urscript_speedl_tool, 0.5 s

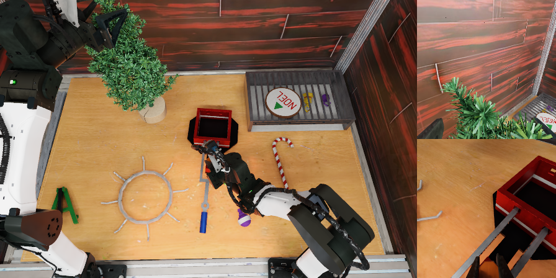R -10 845 351, -54 54 65, 77 0 64, 16. L -217 395 516, 58 0 81, 81 0 -58, 76. Camera 924, -1 89 46, 100 2 0

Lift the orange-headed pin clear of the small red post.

speedl(in_tool([-0.043, 0.106, -0.119, 0.01, 0.28, -0.02]), a=5) # right
rq_move(255) # right
speedl(in_tool([-0.011, 0.072, 0.041, 0.03, 0.00, 0.00]), a=5) # left
rq_move(154) # left
